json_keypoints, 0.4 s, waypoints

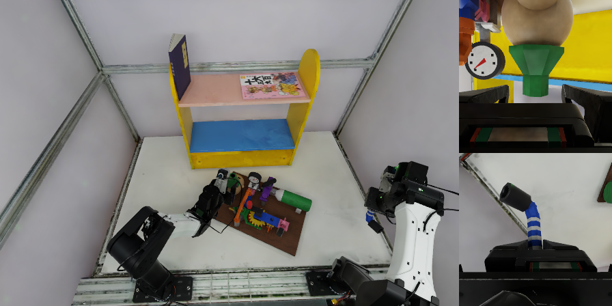R 189 -425 220, 35 -24 -90, 49 87 -4, 21. L 358 60 131, 85 -46 -27, 47 88 -2, 57. Camera -118 62 877, 65 -1 -76, -3 -100 -2
{"right": {"points": [146.9, -396.2, 328.8, 179.4, -442.8, 221.1, 199.4, -407.2, 219.5]}, "left": {"points": [256.1, 115.0, 162.5, 375.9, 93.4, 129.8, 339.3, 25.6, 131.4]}}

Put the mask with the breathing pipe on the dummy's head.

{"right": {"points": [146.9, -396.2, 328.7, 182.7, -436.8, 220.8, 196.0, -413.2, 219.7]}, "left": {"points": [280.6, 101.2, 154.5, 400.7, 80.6, 122.1, 364.5, 12.1, 124.1]}}
